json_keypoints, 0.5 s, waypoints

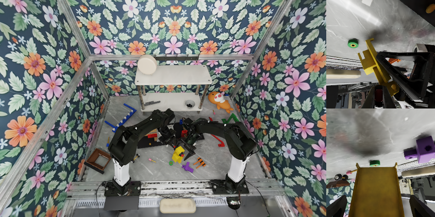R 179 -33 79, -50 57 -65, -79 -61 8, 89. L 210 12 132, -38 -45 -81, 60 -78 15, 13. Camera -125 84 908, 63 -1 -78, -2 -100 0
{"right": {"points": [240.0, -101.0, 157.3, 222.6, 0.7, 75.2, 136.4, -65.9, 83.7]}, "left": {"points": [255.3, 66.1, 228.7, 219.5, -0.6, 134.2, 199.5, 25.4, 129.2]}}

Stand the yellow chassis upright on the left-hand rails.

{"right": {"points": [232.8, -92.8, 155.1, 218.5, 9.0, 72.3, 131.1, -57.1, 78.9]}, "left": {"points": [255.3, 66.2, 228.7, 215.5, 4.6, 133.2, 203.5, 20.2, 130.2]}}
